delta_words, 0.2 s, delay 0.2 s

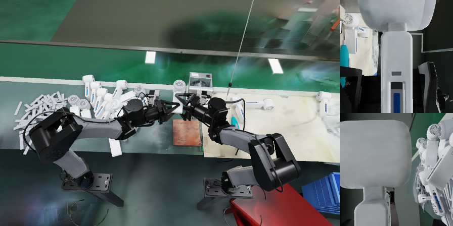R 51 643 481, -83 6 56, 2 100 -7, 76. L 44 629 443, 93 2 38, 1 -100 2, 21. Camera 851, 2 84 55, 100 -2 0

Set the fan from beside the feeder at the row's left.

R left 2 up 13 away 9 tipaway 2 tipleft 1 open 1 L right 0 close 21
